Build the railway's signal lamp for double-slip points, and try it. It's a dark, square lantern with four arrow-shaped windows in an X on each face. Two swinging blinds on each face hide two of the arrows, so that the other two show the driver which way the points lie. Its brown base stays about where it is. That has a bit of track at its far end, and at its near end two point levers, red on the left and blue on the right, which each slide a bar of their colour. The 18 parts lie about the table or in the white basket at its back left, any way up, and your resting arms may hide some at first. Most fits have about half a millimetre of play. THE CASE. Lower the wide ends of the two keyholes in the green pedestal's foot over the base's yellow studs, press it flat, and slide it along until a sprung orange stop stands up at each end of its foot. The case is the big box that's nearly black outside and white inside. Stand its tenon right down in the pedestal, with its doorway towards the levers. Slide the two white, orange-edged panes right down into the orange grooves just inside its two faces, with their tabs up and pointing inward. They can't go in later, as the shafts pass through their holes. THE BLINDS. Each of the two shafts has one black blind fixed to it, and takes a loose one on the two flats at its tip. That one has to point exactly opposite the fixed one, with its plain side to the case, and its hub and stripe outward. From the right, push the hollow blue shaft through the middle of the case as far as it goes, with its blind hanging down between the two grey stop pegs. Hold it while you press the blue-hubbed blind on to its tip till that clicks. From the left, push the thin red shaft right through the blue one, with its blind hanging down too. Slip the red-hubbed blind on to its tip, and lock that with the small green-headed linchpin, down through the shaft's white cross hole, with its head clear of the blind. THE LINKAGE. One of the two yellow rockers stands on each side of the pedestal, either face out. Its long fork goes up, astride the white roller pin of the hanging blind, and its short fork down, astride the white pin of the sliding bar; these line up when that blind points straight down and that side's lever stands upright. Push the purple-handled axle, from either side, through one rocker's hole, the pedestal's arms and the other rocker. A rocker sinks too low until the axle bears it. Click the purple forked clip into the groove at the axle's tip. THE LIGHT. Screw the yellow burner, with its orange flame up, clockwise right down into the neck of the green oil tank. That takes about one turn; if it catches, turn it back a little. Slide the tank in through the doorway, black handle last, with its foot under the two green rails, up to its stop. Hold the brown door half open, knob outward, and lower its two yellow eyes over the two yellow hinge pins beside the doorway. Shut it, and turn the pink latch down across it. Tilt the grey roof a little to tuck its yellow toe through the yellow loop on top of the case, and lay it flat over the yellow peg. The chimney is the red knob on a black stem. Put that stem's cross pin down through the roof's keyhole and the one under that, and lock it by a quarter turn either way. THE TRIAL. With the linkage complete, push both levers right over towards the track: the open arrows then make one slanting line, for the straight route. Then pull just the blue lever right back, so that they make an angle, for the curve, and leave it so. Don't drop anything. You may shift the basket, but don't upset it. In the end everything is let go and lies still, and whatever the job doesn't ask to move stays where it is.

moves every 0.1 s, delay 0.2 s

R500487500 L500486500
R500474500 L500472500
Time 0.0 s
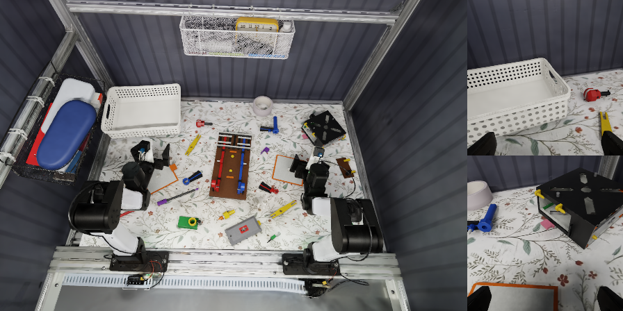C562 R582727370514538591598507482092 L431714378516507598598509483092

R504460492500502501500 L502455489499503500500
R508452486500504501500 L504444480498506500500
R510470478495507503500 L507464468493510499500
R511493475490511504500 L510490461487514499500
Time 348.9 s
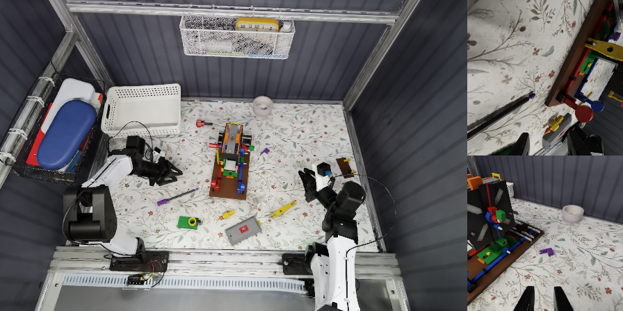C562 R565697341454525585588501548018 L454725346570570511561432540034

L486505485478477505500
L486506484478477505500
L486506483479477505500
L486506483479476505500
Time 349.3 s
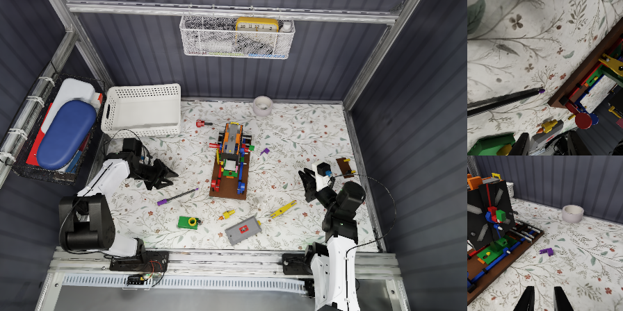C562 R565697341454525585588501548018 L450725342563576513552445566034

L486506483479476505500
L486506483479476505500
L486506483480475505500
L486506482480475505500
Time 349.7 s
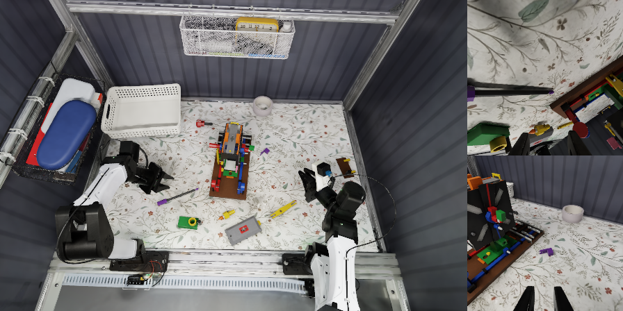C562 R565697341454525585588501548018 L447726340557581515540457581034

L486506483481474505500
L485506483481474505500
L485507482481474505500
L485507482481474505500
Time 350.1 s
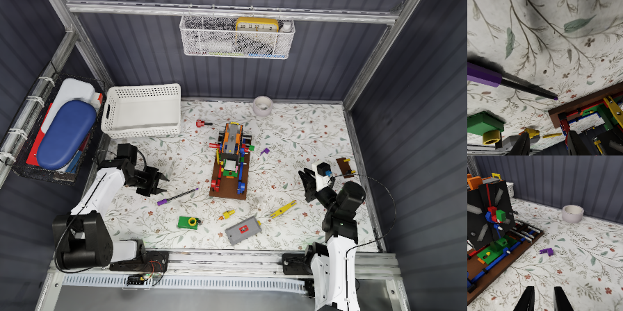C562 R565697341454525585588501548018 L442726336549586516517472594034

L485507481482473505500
L485507481482473505500
L485506480483473505500
L485506481483473505500
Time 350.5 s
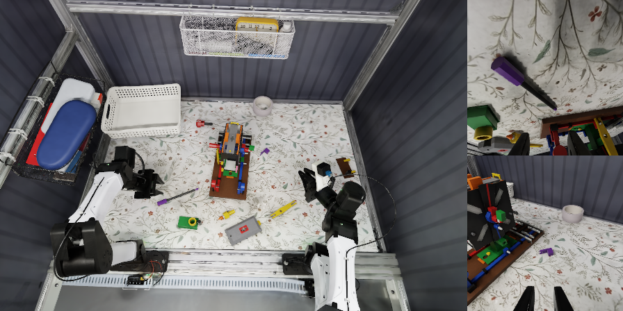C562 R565697341454525585588501548018 L438727333541590517494484599034

L485507480483472505500
L486508480484473504500
L489507483487479504500
L492509485489487503500
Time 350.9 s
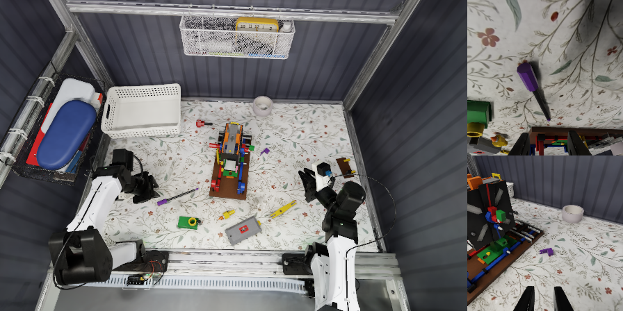C562 R565697341454525585588501548018 L435727330533593517470494595034

L493510487492492502500
L494512487493495501500
L495512488494497501500
L495511490496498501500
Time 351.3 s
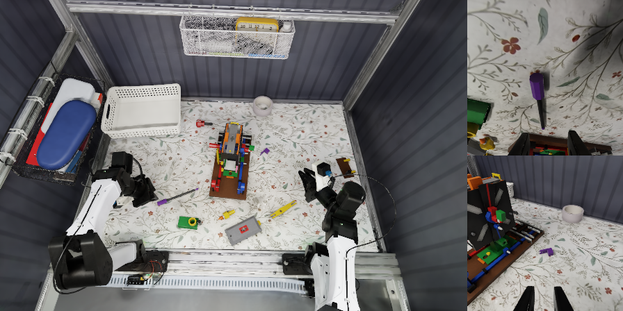C562 R565697341454525585588501548018 L433729328531594515462498592034

L496510492497499502500
L496507493497499502500
L497504495497500501500
L498503496497500501500
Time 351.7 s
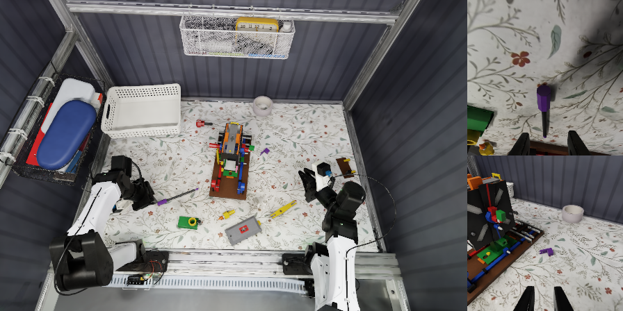C562 R565697341454525585588501548018 L432732326530594514460499592034

L498503495497500501500
L499503495497500501500
L499503494496500501500
L499503494496500501500
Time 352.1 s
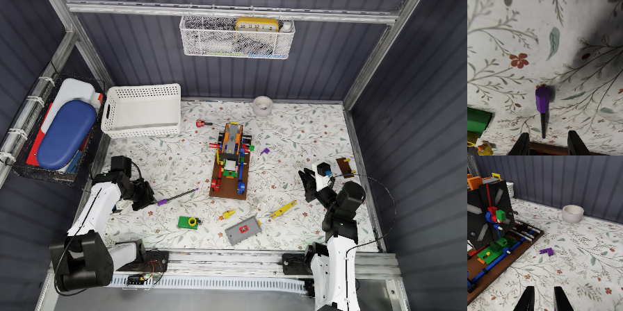C562 R565697341454525585588501548018 L432732327530594515460498592034

L499502495497500501500
L500502496
L500502497
L501501498
hold
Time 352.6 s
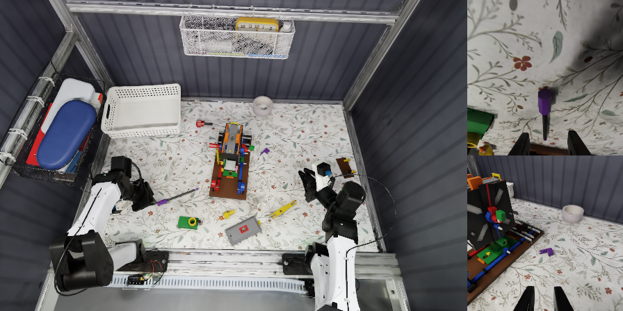C562 R565697341454525585588501548018 L432732326529595513460500592034

hold
hold
hold
L503510501500501500500
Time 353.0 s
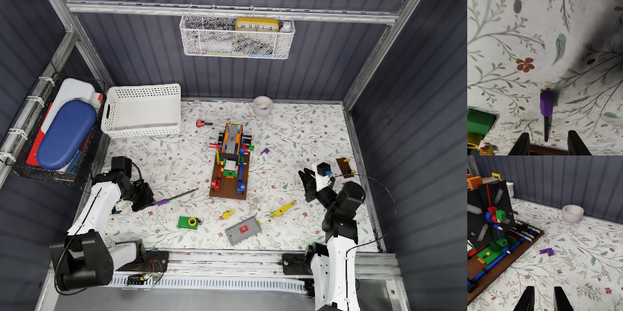C562 R565697341454525585588501548018 L432732325529595512460501591034

L506518501
L506518501
L505515506
L503511510504500501500
L503512510503500501500
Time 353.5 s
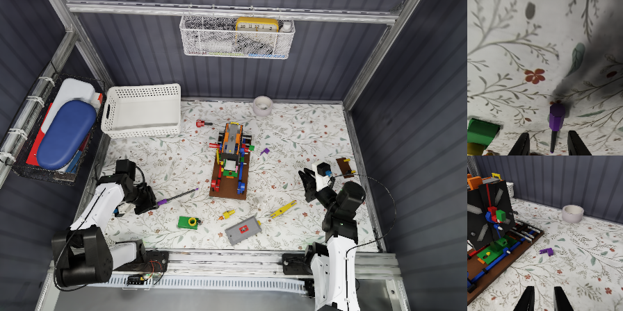C562 R565697341454525585588501548018 L434738324530595509460504592034

L503509508
L502507508503500500500
L502506508503500500500
L503507507
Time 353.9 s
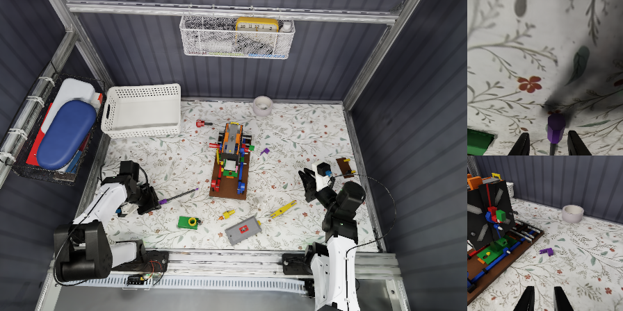C562 R565697341454525585588501548018 L434741324529595509460503592034

L503508506
L503508506
L502506506
L502503506503500500500
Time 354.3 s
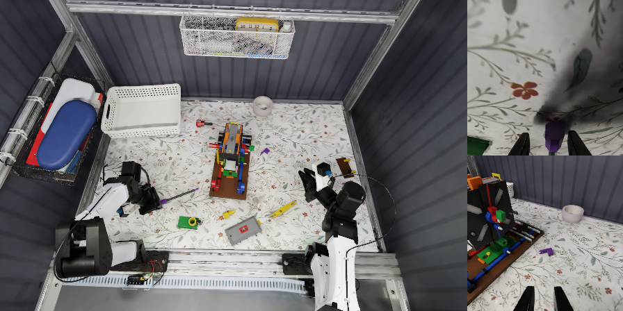C562 R565697341454525585588501548018 L435744325529595509460503592034

L501501506503500500500
L501500505
L501500504
L501500503
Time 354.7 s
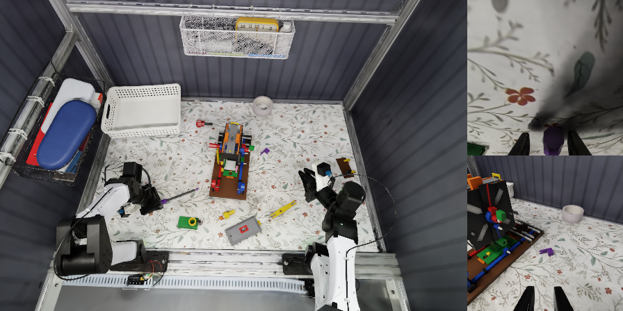C562 R565697341454525585588501548018 L435745325529595510460503592034

L501500502
hold
hold
hold
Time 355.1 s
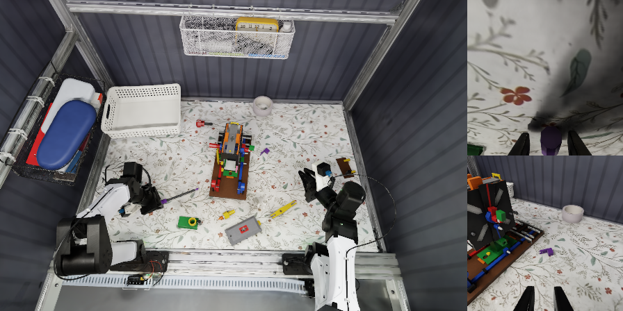C562 R565697341454525585588501548018 L435745326529595511460502592034

hold
hold
L500499500500500500481
L500499500500500500481
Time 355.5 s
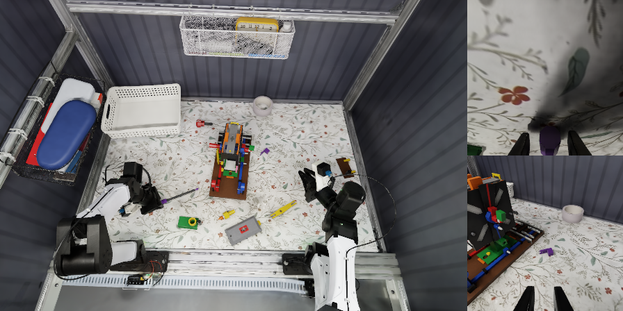C562 R565697341454525585588501548018 L435745326529595511460501592030

L500499500500500500489
hold
hold
hold
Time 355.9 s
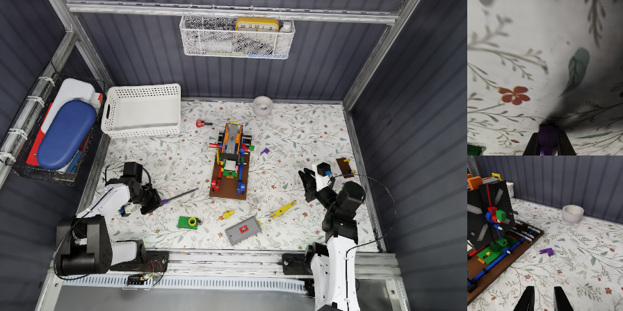C562 R565697341454525585588501548018 L435745326529595511460501592016

L500499500500500500484
L500499500500500500484
L500499500500500500486
L500499500500500500486
L500499500500500500486
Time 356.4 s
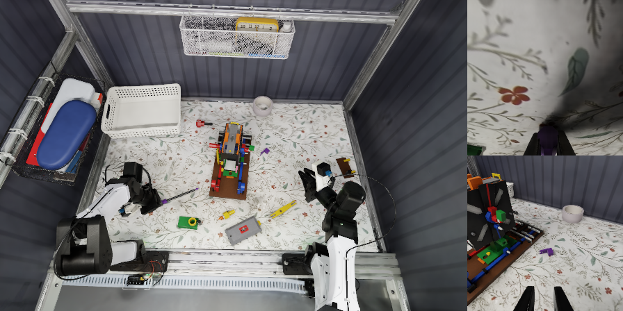C562 R565697341454525585588501548018 L435745326529595511460501592015

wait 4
L500488505
L500477509
L501474523507504501490
L501478533514508502490
L502487536518512503490
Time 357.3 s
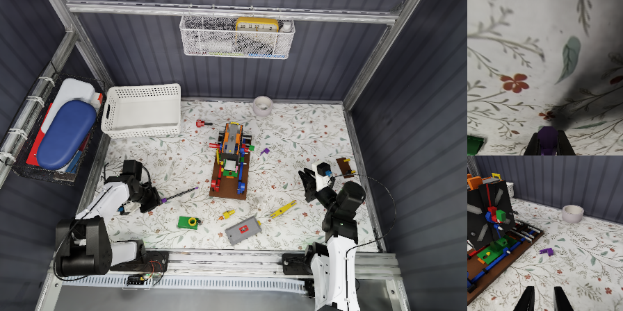C562 R565697341454525585588501548018 L435740329529595513461499592015

L502490542521514503490
L502490549524515504490
L502490555526516504490
L502490557527517504490
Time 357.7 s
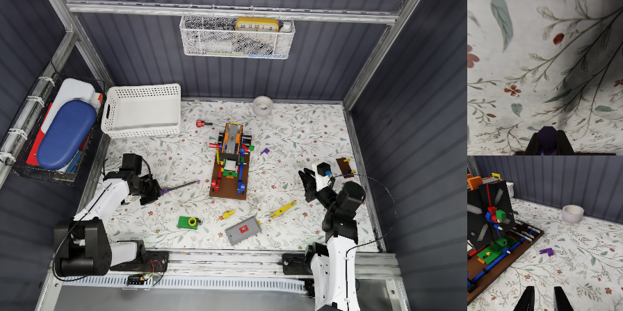C562 R565697341454525585588501548018 L436737339529592525472483594015

L502489558528517503490
L503488559529517503490
L504486560530518503490
L505484560531518503490
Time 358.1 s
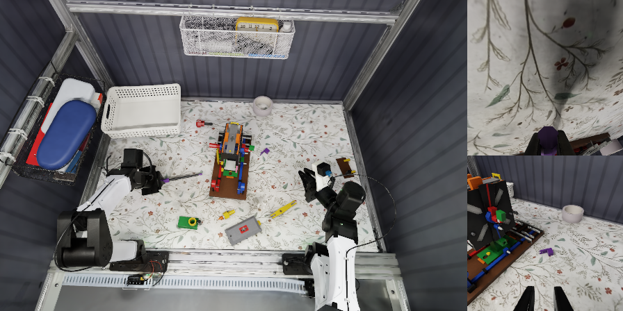C562 R565697341454525585588501548018 L437737349530588537484466593015

L506483561532518503490
L505483548526514502490
L507482545524512502490
L508482541522511501490
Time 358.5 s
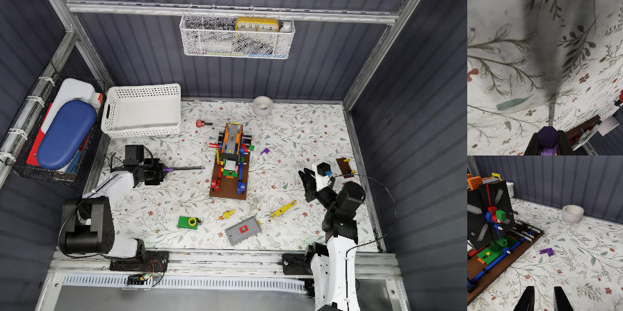C562 R565697341454525585588501548018 L439736363536578550499446584015

L508483541521511501490
L507485535518509501490
L510486528515507501490
L512486522512505501490
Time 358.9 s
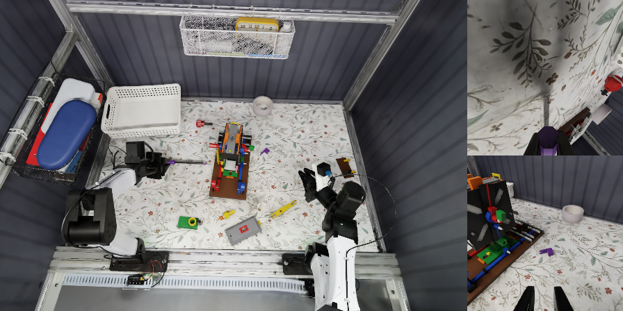C562 R565697341454525585588501548018 L441735370539573557505437578015

L513488519510504500490
L511489517509503500490
L508491517508501500490
L508491517507501500490
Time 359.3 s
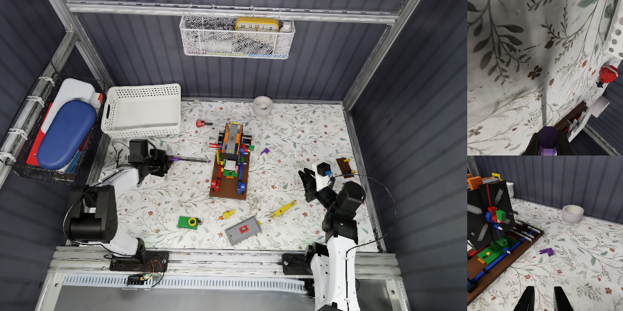C562 R565697341454525585588501548018 L445734371541571558508434575015

L507492517507500500490
L504492516507500500490
L501492515507499500490
L499492515506499500490
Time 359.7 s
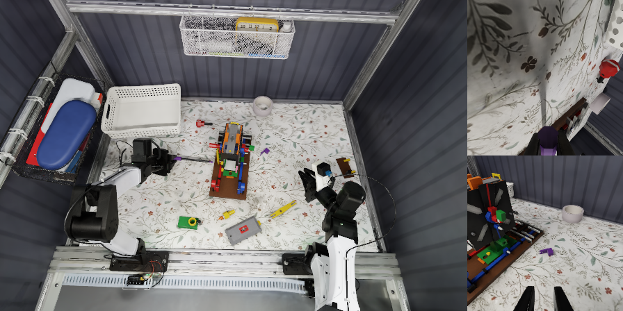C562 R565697341454525585588501548018 L447734372542570558508434574015

L499492514506500500490
L500492514506500500490
L500493513506500500490
L500494512506500500490
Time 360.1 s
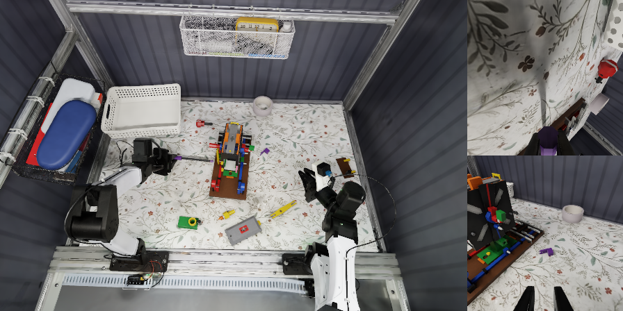C562 R565697341454525585588501548018 L447733372542570558508433574015

L500494509505500500490
L500495506503500500490
L500497503
hold
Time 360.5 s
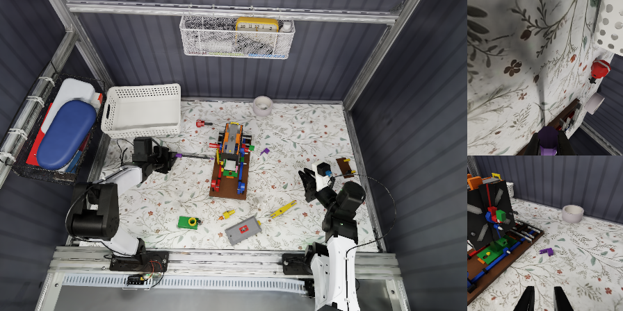C562 R565697341454525585588501548018 L447732375542567561508430571015

hold
L500502498
L500502498
L500502498
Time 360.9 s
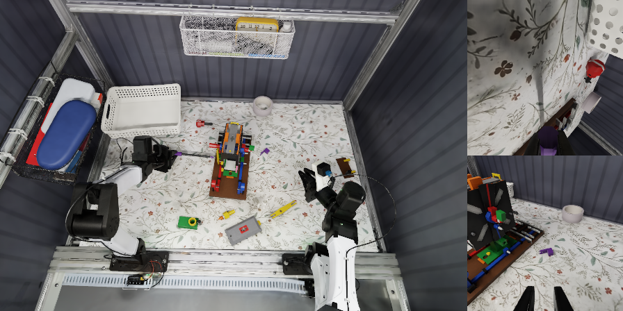C562 R565697341454525585588501548018 L447732376542567562508430571015

L500502498
L500502498
L500502498
L500502498
L500502498
L500502499
L500502499
L500502498
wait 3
L502500500
L505500502
L506500502
L506500502
L505498503
L504497503
L504497503
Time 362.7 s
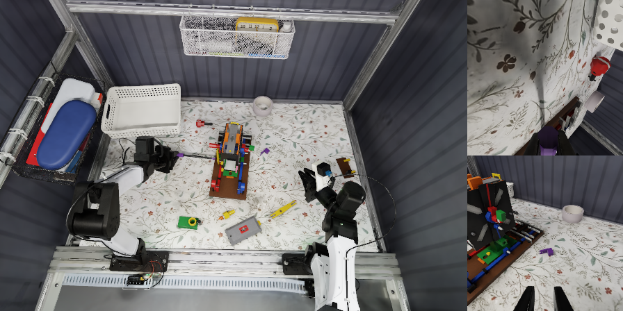C562 R565697341454525585588501548018 L449733375542567561508431571015

L504497503
L503497503
L502497504
L500497504
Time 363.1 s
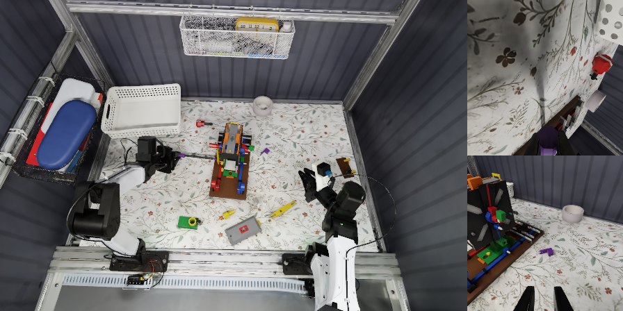C562 R565697341454525585588501548018 L451733375542568560509431572015

L500497504
L500496504
L500496504
L500496504
L500497504
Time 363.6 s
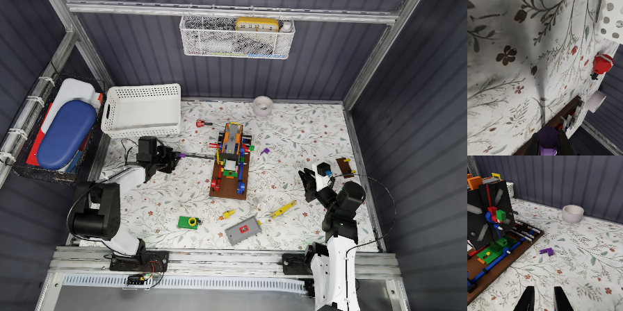C562 R565697341454525585588501548018 L451733375542568560508431572015

L500497503
L500497502
L500498501
hold
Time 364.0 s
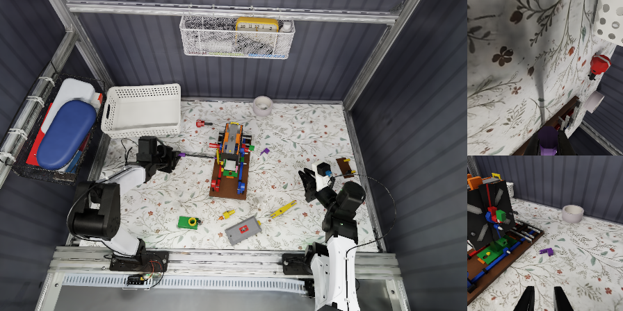C562 R565697341454525585588501548018 L451732375542567561508430571015

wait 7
L501499501
L503499500
L504500500
L505500499
L504500500
L504500500
L502501500
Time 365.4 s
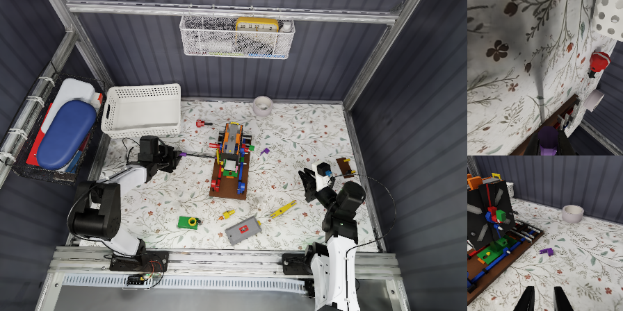C562 R565697341454525585588501548018 L452732375542567561508430571015

hold
hold
hold
hold
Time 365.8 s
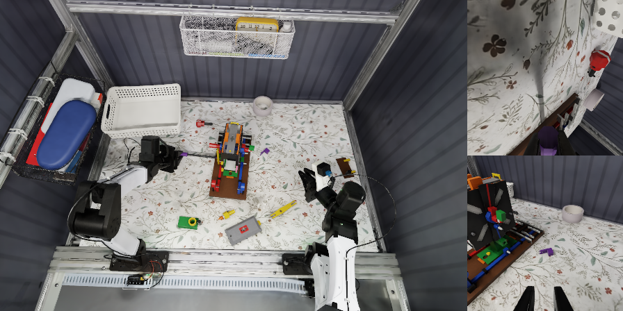C562 R565697341454525585588501548018 L453732375542567561508430571015

hold
hold
hold
hold
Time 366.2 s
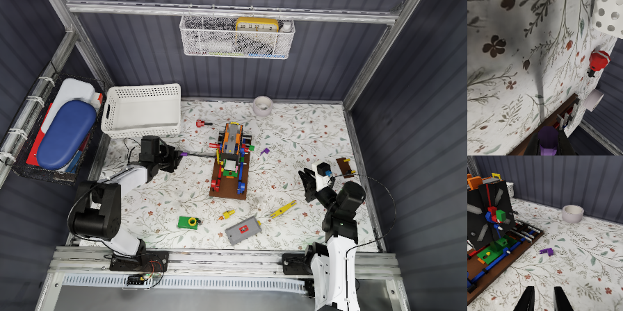C562 R565697341454525585588501548018 L453732376542567562508430571015

hold
hold
hold
hold
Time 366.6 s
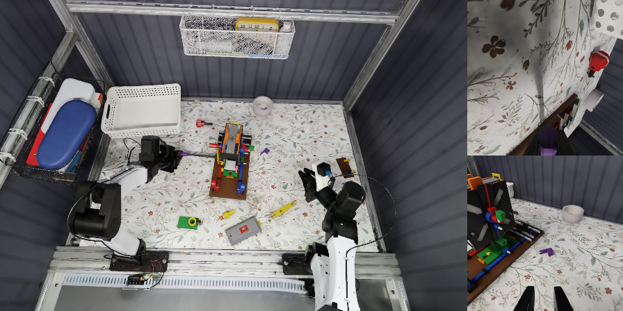C562 R565697341454525585588501548018 L453732376541567562508430571015

L500500499
L500499499
L500498500
L501497500
L501497500
L501496501
L500495501
L500494501
L500494501
L500494501
L501494501
L501494501
L500495501
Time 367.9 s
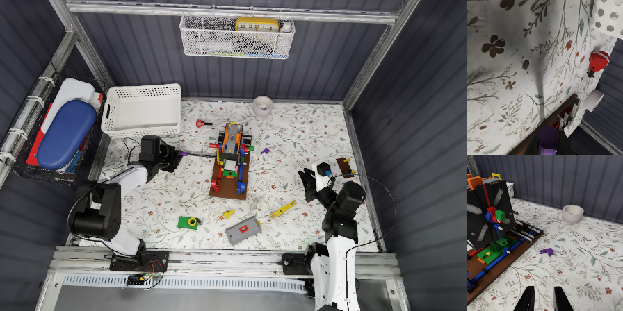C562 R565697341454525585588501548018 L453731376541567561508430571015

L500496500
L500497500
L500497500
L500497500
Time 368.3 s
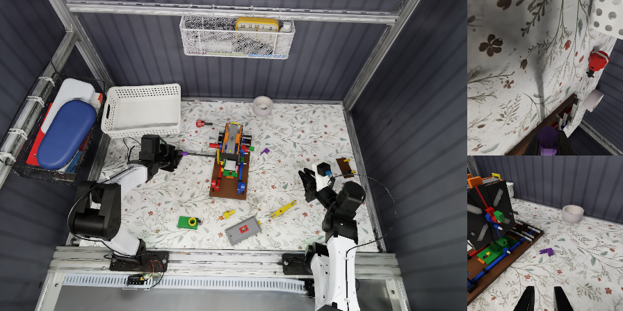C562 R565697341454525585588501548018 L453731376541568561508431572015

L500497500
L500497500
hold
hold
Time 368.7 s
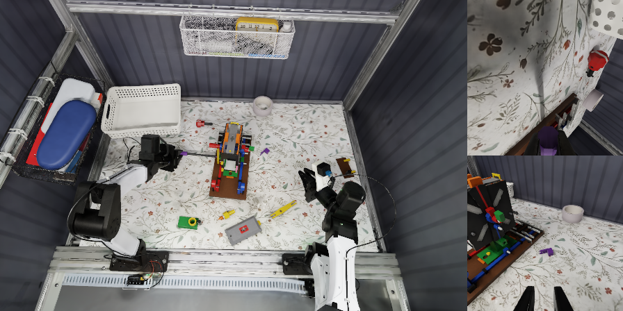C562 R565697341454525585588501548018 L453730376541567561508430571015

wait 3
L502500500
L503500499
L504500499
L504500499
L506500499
L508500499
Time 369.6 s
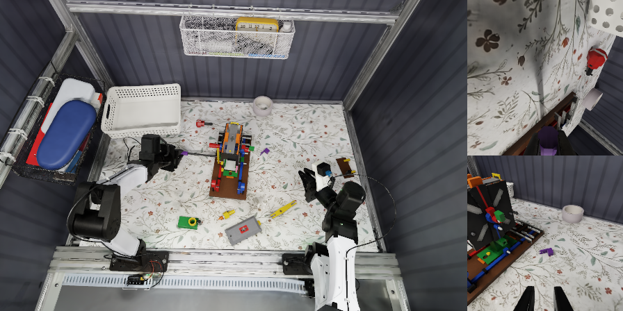C562 R565697341454525585588501548018 L454730376542567561508430571015

L507500500
L507500500
L508500500
L507500501
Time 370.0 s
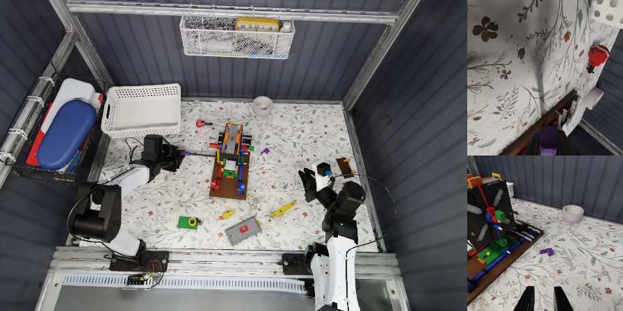C562 R565697341454525585588501548018 L456730375542567561508431572015

L505500501
L502500501
hold
hold
